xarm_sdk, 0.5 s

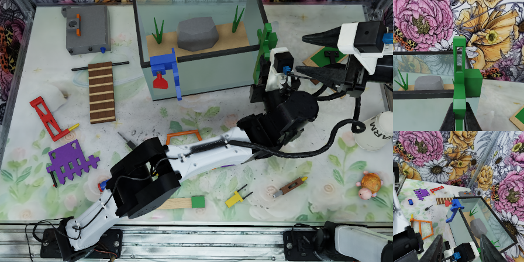R 287 -166 415, 31 92 -24, 92 -22 33, 46. L 401 -144 221, 99 15 -4, 15 -99 1, 12. Camera -1 3 844, 34 2 -94, 1 -100 -2
right.set_servo_cartesian([287.0, -165.6, 415.4, 125.9, -65.9, 128.2])
right.set_gripper_position(415)
left.set_servo_cartesian([401.0, -143.7, 221.5, 170.4, -87.5, 18.0])
left.set_gripper_position(107)

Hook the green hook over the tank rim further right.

right.set_servo_cartesian([287.1, -165.6, 415.4, 126.0, -66.0, 128.1])
right.set_gripper_position(412)
left.set_servo_cartesian([410.5, -140.7, 216.3, 147.1, -88.2, 43.1])
left.set_gripper_position(0)
